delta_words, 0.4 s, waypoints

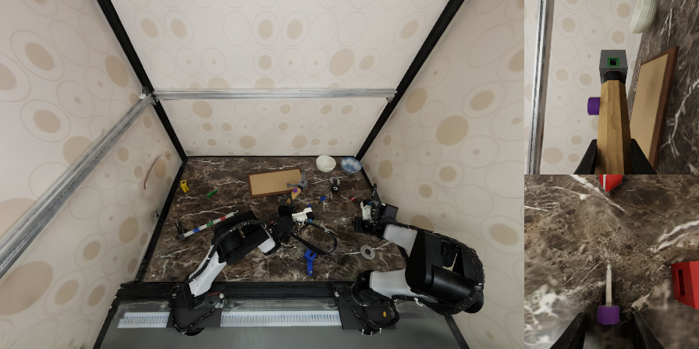R 464 784 339, 6 85 52, 99 2 -14, 40. L 128 688 413, 26 2 96, 20 98 -7, 28. Camera 799, 0 77 63, 100 0 0

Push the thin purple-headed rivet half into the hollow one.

R right 2 down 3 away 6 tipaway 1 cw 1 tipright 1 close 1 L right 0 close 28
